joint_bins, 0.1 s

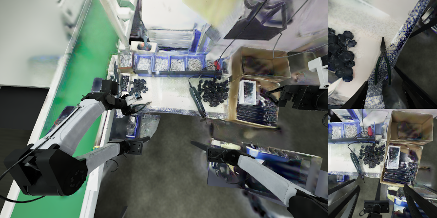R joints -12 77 98 -83 -6 -11, 280 -352 321, 49 1 -87, 1 -100 0, 95. L joints 5 83 48 -47 20 64, 261 277 71, 16 -32 -93, -87 -50 2, 71. Camera 122 55 642, 23 5 -97, 8 -100 -3

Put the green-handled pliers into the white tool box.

128 128 128 128 128 128 255 128 130 123 135 128 128 194
